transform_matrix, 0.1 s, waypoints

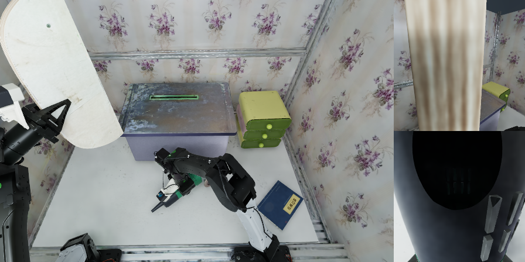R 274 -13 24, 5 -6 -100, 77 64 0, 56. L 262 256 541, 80 -56 19, -58 -82 3, 21. Camera -133 -69 887, 65 -1 -76, -2 -100 0
right matrix: -0.640 0.767 0.046 0.274 0.765 0.641 -0.059 -0.013 -0.075 -0.002 -0.997 0.024; gripper: 0.056
left matrix: -0.143 -0.576 0.805 0.262 0.132 -0.817 -0.561 0.256 0.981 0.026 0.193 0.541; gripper: 0.021

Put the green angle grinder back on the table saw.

right matrix: -0.639 0.768 0.043 0.277 0.765 0.640 -0.070 -0.015 -0.082 -0.012 -0.997 0.053; gripper: 0.016
left matrix: -0.142 -0.582 0.801 0.262 0.135 -0.813 -0.566 0.256 0.981 0.028 0.194 0.541; gripper: 0.000
